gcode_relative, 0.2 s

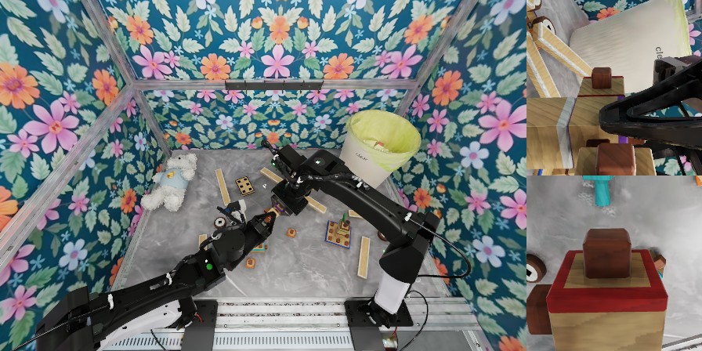R 268 8 227, 4 33 -94, -66 -70 -27, 31. L 236 37 230, 75 -64 -17, -8 -34 94, 31. Camera -46 62 799, 62 0 -78, 0 -100 0

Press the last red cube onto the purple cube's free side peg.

T1 G91 G1 X0.4 Y-0.3 Z0.3 A-0.1 B0.0 C-0.2 S0.0
T2 G91 G1 X0.0 Y0.0 Z0.0 A0.0 B0.0 C0.0 S0.0
